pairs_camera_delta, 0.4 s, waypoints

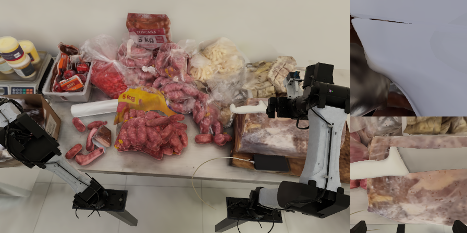R 375 -16 733, 3 12 99, 100 6 -4, 94. L -640 127 875, -35 67 66, -30 -74 60, 74. Camera 914, 0 -54 -84

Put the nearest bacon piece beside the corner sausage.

R: rotation rx=+0.0 ry=-0.1 rz=-0.1 grip=-1 | L: position x=+1 y=+0 z=+0 rotation rx=-0.1 ry=+0.2 rz=-0.2 grip=-22
